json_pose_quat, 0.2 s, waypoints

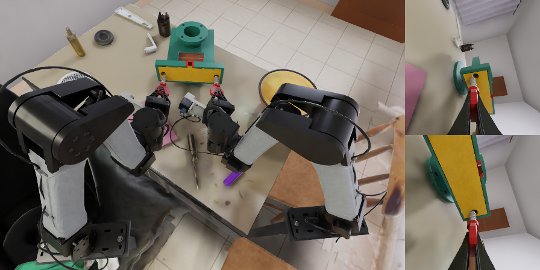R 382 -54 94, 99 -11 -2, -1 -27 96, 10. L 397 121 95, 99 -11 -6, 3 -23 97, 10. Camera -26 46 605, 46 -7 -89, -8 -100 4
{"right": {"position": [0.382, -0.054, 0.094], "rotation": [0.453, 0.594, 0.398, 0.533], "gripper": 0.010}, "left": {"position": [0.397, 0.121, 0.095], "rotation": [0.455, 0.593, 0.419, 0.515], "gripper": 0.010}}

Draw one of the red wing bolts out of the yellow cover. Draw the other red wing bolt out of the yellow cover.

{"right": {"position": [0.367, -0.049, 0.100], "rotation": [0.435, 0.603, 0.387, 0.545], "gripper": 0.000}, "left": {"position": [0.385, 0.121, 0.101], "rotation": [0.462, 0.589, 0.426, 0.509], "gripper": 0.000}}
